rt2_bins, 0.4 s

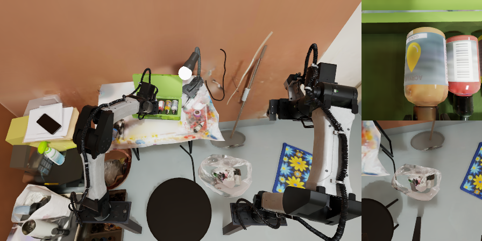R 274 -361 312, 47 -1 -88, -4 -100 -1, 94. L 496 161 58, 55 -4 -83, -6 -100 0, 23. Camera -136 -17 855, 57 2 -82, 2 -100 -2

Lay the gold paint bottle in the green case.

0 128 128 128 128 128 128 0 136 124 115 127 126 130 221
